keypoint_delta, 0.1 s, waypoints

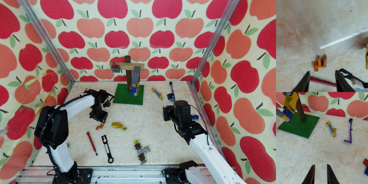R 167 594 375, -20 56 81, 97 0 24, 22. L -260 737 363, -5 99 -11, 91 0 -42, 46. Camera 798, 0 76 65, 100 0 0

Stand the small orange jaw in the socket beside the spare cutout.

R501500500494500498502500502 L495514500496501502504501499
